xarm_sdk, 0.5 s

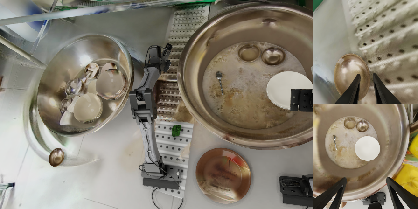R 279 -254 309, 47 -1 -88, -1 -100 0, 92. L 619 352 23, 61 7 -79, -36 -86 -36, 30. Camera 0 8 1059, 30 31 -90, 10 -95 -30
right.set_servo_cartesian([279.4, -254.1, 309.1, 179.9, -28.0, -0.5])
right.set_gripper_position(849)
left.set_servo_cartesian([619.4, 351.6, 22.8, -155.3, -30.2, -35.6])
left.set_gripper_position(278)

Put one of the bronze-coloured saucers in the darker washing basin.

right.set_servo_cartesian([279.3, -254.1, 309.2, 179.9, -28.0, -0.5])
right.set_gripper_position(850)
left.set_servo_cartesian([616.6, 351.8, 12.1, -156.2, -29.2, -35.1])
left.set_gripper_position(289)
